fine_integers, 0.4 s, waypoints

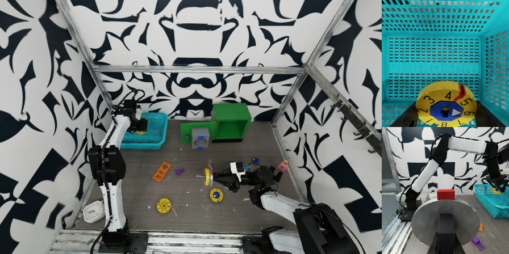R 212 -74 239, -1 100 5, 100 1 -1, 14. L 542 331 147, 44 0 -90, 2 -100 1, 67. Camera -60 27 873, 65 0 -76, 2 -100 1
21185,-7404,23930,-11694,-11707,-12204,1396,54207,33117,14680,30519,312,7162,6727

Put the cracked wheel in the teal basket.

21208,-7402,23856,-11758,-11762,-12055,0,55423,33560,6643,30524,84,7295,6242
